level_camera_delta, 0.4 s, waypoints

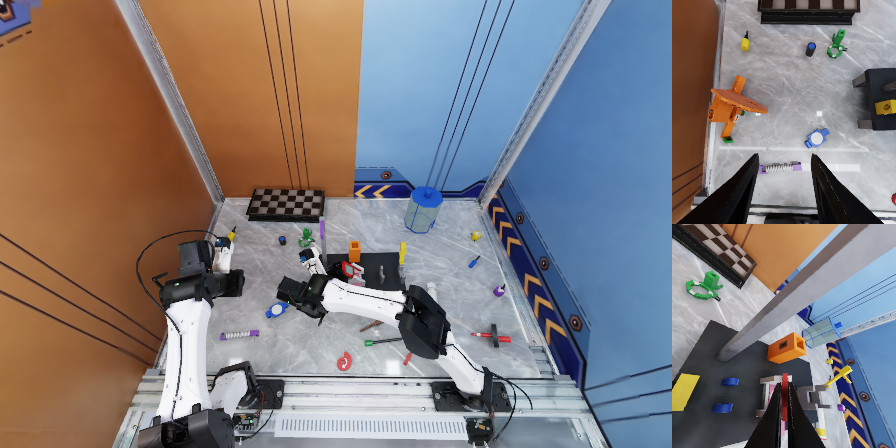R 0 739 448, 34 36 87, 70 -72 2, 5. L -293 695 376, 2 84 54, 100 -1 -2, 54. Camera 897, -1 77 64, 100 1 0

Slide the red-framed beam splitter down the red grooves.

R508508500500501502495 L500499500499499500499
